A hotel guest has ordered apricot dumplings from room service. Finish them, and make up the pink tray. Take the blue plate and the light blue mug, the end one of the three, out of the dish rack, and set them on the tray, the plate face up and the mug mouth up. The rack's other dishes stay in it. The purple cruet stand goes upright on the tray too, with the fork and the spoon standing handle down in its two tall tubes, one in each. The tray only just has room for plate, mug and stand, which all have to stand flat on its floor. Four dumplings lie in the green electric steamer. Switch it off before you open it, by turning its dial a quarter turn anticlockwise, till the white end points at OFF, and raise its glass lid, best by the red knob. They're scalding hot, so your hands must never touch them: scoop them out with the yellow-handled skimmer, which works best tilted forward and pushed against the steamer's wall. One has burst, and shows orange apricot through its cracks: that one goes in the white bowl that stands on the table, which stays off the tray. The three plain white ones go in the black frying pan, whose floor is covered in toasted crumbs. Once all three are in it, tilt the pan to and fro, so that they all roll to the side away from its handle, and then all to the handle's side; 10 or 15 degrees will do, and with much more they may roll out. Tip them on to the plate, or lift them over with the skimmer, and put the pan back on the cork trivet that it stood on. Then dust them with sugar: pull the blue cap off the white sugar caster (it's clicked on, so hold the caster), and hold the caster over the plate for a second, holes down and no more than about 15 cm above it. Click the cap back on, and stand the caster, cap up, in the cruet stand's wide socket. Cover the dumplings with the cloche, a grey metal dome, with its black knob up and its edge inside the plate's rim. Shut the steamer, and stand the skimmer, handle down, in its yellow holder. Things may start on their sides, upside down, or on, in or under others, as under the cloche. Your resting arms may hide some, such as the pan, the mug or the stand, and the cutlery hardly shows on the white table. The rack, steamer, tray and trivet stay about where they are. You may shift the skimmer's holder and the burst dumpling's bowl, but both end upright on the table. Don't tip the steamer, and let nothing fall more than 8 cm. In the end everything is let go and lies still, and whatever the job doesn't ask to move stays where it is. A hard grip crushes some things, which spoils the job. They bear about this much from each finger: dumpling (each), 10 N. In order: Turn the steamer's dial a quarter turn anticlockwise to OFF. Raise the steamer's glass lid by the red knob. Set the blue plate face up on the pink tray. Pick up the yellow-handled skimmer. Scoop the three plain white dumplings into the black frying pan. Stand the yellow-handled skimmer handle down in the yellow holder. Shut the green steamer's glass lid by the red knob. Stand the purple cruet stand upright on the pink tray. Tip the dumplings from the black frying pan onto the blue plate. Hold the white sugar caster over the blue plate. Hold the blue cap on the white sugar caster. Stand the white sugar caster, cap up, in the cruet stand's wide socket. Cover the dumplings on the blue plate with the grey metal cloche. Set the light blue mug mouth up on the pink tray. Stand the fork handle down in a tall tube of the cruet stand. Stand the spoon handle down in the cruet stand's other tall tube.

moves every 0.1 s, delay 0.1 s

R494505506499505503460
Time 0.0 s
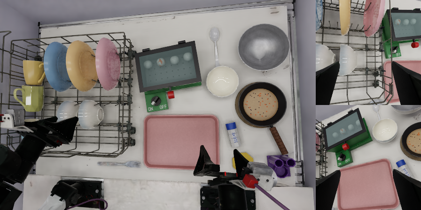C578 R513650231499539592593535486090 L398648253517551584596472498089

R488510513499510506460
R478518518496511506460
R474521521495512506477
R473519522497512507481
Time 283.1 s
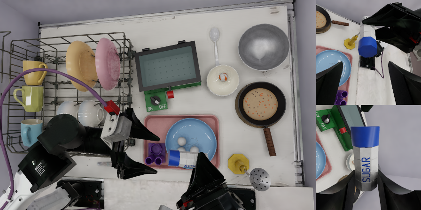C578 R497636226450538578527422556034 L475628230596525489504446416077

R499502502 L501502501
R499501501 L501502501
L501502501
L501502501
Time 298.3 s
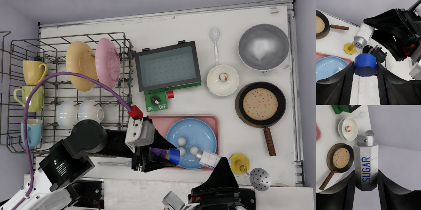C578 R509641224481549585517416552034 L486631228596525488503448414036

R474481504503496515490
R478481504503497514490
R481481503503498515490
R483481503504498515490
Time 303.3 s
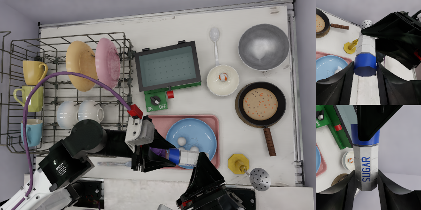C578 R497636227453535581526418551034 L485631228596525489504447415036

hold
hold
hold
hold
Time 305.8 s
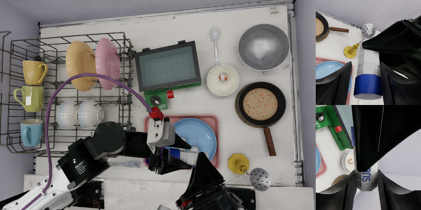C578 R497636227452535581526418551034 L495634226596525487503448415034

L503497503500498499467
R498499500 L502497503500499499467
R498499500 L502497503500499499467
R498499501500500500521 L502497503
R498499501500500500521 L501498502
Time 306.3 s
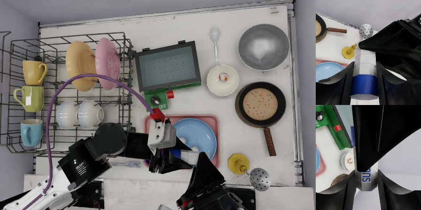C578 R498636227453535581526418550034 L495634227596525487502448415034

R498499501500499500520 L501498502
R499503500 L499496498
R500505499 L498493496
R501505499 L498493496
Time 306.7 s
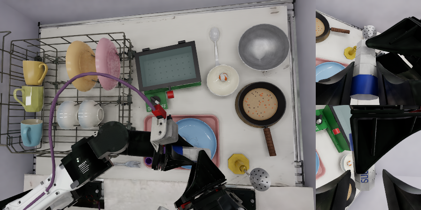C578 R496635227451532581527418549054 L496635228596526491506447415034

R502505500 L497494496
R500508495498495497500 L497494496
R498511489497488497500 L497494496
R507512488498488497500 L498494496
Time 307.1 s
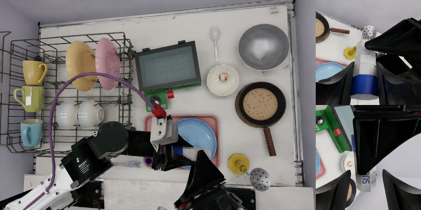C578 R496635227449534579525418551054 L496635228596526490505447415034

R516512487499490498500 L498495497
R518513490499494498500 L498495497
R512513491498495498500 L498495499
R504513493498494498500 L498495499
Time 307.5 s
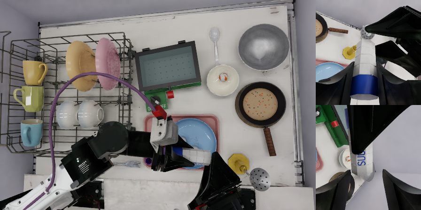C578 R506636226452533582527417549054 L496635228596525489504447415034

R500512494498494499500 L498496499
R501511494498496499500 L498496499
R502510495498497499500 L499496499
R503509495498498499500
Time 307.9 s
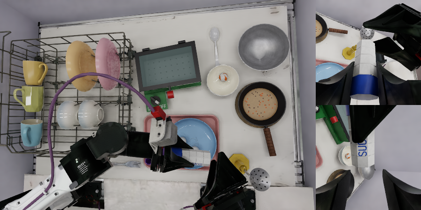C578 R507637226452533581526417549054 L496634227596525489504447415034

R504509496498499500500
R505509496498500500500 L500502501
R501508495 L500502501
R498508495498497500500 L501502501
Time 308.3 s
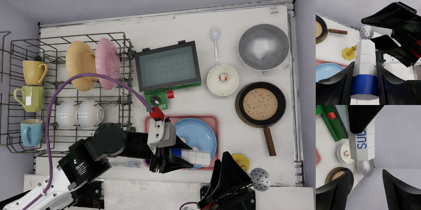C578 R511637226455533583527417548054 L495633227596525489503448415034

R496508495497497500500 L501502500
R496508495497497501500 L501502501
R497508496497498501500 L500502501
R497508496497498501500
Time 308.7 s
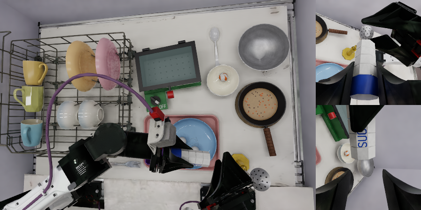C578 R510637226453533582527417548054 L495633227596525489503448415034

R498507496 L500502501
R499506497
R500504498
R500502500
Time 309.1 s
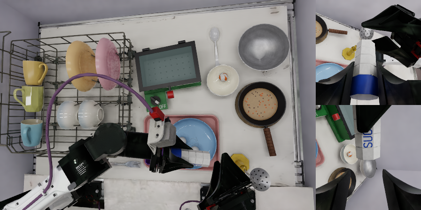C578 R510639225452534581526418551054 L495633227596525489503448415034

hold
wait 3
L495512502497495505490
L490522503493491510490
L483533502489487516490
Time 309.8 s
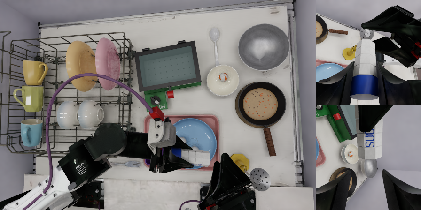C578 R510639225452534580526418551054 L495634228596525491505448415034

L476543499486484520490
R504496514499505503472 L471548497483483522490
R508491527498510507472 L469550495482482523490
R512492542495513509480 L472547494483483522490
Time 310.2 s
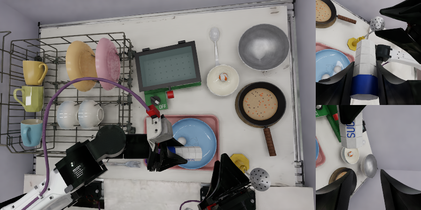C578 R510639226452535581528419551027 L489644228592540500525443422034

R515493550493515511500 L474544494484484520490
R515491548494515510500 L477540493485486518490
R515487546497515510500 L477539491485487518490
R516483545499516510500 L478537491486487517490
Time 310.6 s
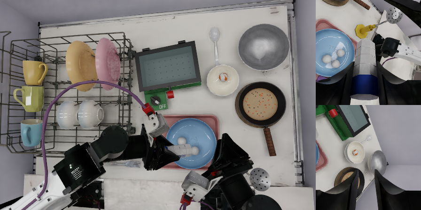C578 R512644241458543580540430559027 L483653228585553506543440432034

R517483545500516510500 L477537490486487517490
R518487547499516509500 L477537489486487517490
R519490547499516509500 L476537489486487517490
R518492546500516509500 L476536489486488517490
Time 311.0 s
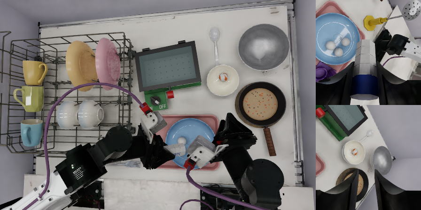C578 R516648255464548580552440560027 L478660228577563510556441443034

R519493545500516509500 L475537489486488517490
R518492545501516508500 L475537489486487518490
R519493545501516508500 L474538489486487518490
R519497545501516508500 L474539489486487518490
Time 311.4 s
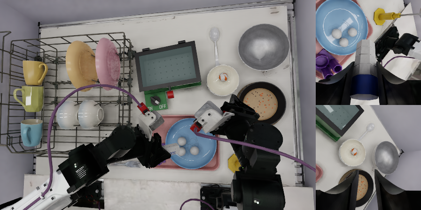C578 R520653267470552580563449558027 L474666227568572511568443453034

R520499544502517508500 L474541489486487518490
R520500544502516508500 L473542489485487519490
R520501543502516507500 L473542489485487519490
R520502543502516507500 L473543490485486520490
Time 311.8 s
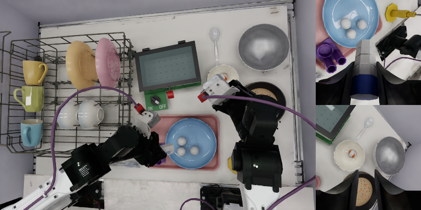C578 R524662278476556579573458553027 L469672225560580511577447464034

R520503543503516507500 L472547490485486521490
R520506541503516507500 L472549491484486521490
R520508540503516507500 L471552490484486522490
R520508540502515506500 L471551490484487522490
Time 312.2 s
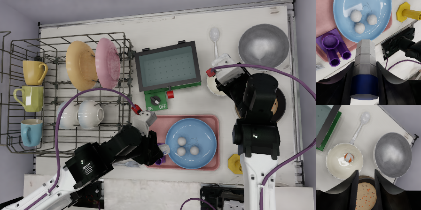C578 R528672288481560578582466546027 L465679224550586509585453476034

R520509539503515506500 L472549491485487521490
R520511538503515505500 L473547493486487519490
R520511534503514505500 L474545495487488518490
R516502528504512503500 L477539494489490516490
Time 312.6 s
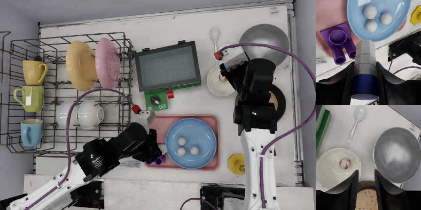C578 R531683296486564576588473539027 L462686224541591506591460486034

R515498525505510502500 L478539493489492515490
R514494523505509502500 L478540490490493515490
R513494523505508502500 L478541489490494514490
R513496521504508501500 L479539490491494513490
